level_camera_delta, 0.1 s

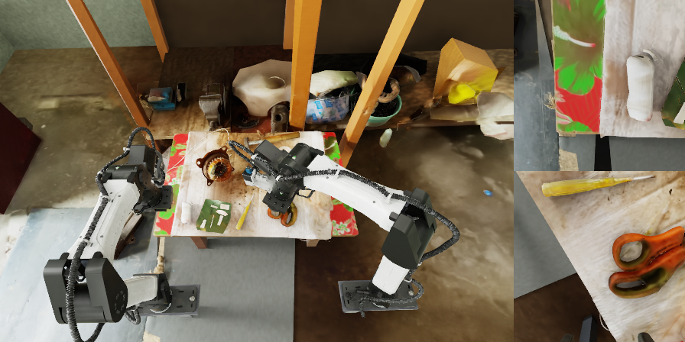R 42 752 343, -15 99 6, 48 2 88, 37. L -294 784 353, -1 99 17, 100 0 2, 20. Camera 916, -1 86 51, 100 2 0

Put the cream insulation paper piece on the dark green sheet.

R535498507503513502501 L500500500500500500499
